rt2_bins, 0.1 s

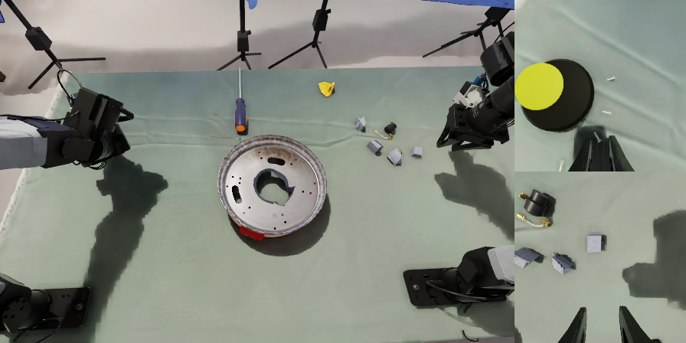R 286 -454 108, 3 0 -100, -31 -95 -1, 32. L 358 341 37, 56 26 -79, 44 -90 1, 18. Camera -9 12 589, 45 -5 -89, -5 -100 3

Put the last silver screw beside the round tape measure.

0 128 128 128 128 128 128 167 126 128 145 128 127 128 203
